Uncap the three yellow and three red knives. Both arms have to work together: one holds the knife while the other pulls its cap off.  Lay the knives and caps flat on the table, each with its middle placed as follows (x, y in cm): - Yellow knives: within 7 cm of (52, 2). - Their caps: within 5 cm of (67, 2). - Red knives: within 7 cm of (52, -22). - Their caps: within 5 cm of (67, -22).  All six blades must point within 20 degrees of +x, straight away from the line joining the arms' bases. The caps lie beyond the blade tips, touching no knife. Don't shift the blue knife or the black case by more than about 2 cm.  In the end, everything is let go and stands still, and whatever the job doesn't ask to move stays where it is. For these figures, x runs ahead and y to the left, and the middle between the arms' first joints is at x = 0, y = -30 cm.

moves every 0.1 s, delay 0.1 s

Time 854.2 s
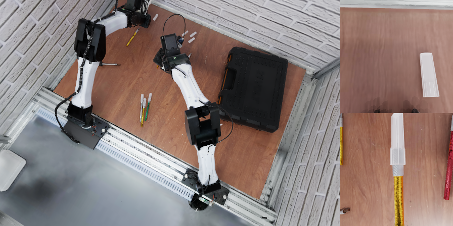C575 R487703366469580551578552466006 L467725441531576557589497455026

L501426435488500481500
L508449423481501476500
L513473416476502474500
L516487412472502473520
L517487411472502472520
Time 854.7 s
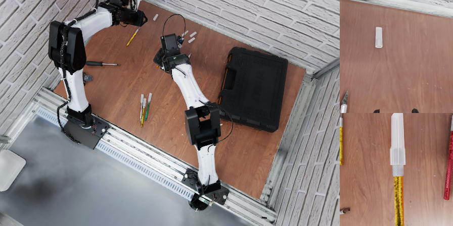C575 R487703366469580551578552466006 L467701418548574547586471458030

L520479412473502470511
L523471413475502469500
L525471422478502470500
L526474429480502471500
L529485451485502478500
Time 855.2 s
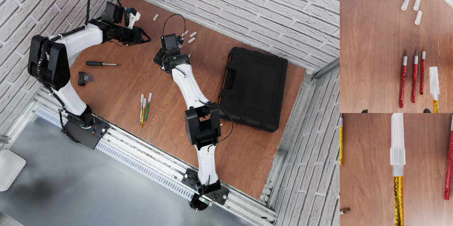C575 R487703366469580551578552466006 L472696386572566523570434473045

L531495470489501484500
L533503490494500490500
L532512498497500494500
L529521502497500497500
L528521504
